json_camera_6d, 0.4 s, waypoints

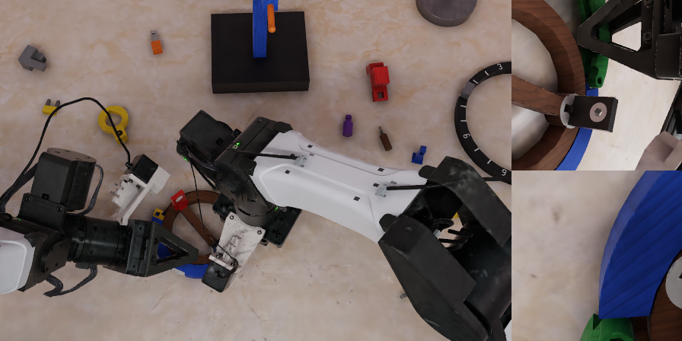R 5 78 864, 4 37 93, -87 -45 22, 17. L -98 109 806, 86 19 47, 49 -5 -87, 30. Camera 845, 0 -39 -92
{"right": {"position": [0.005, 0.078, 0.864], "rotation": [-0.497, 0.812, -0.306, -0.867, -0.450, 0.215], "gripper": 0.017}, "left": {"position": [-0.098, 0.109, 0.806], "rotation": [0.143, -0.979, 0.142, 0.491, -0.054, -0.869], "gripper": 0.030}}

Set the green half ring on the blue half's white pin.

{"right": {"position": [0.005, 0.079, 0.862], "rotation": [-0.474, 0.826, -0.306, -0.880, -0.429, 0.206], "gripper": 0.002}, "left": {"position": [-0.098, 0.109, 0.806], "rotation": [0.143, -0.979, 0.143, 0.492, -0.055, -0.869], "gripper": 0.030}}
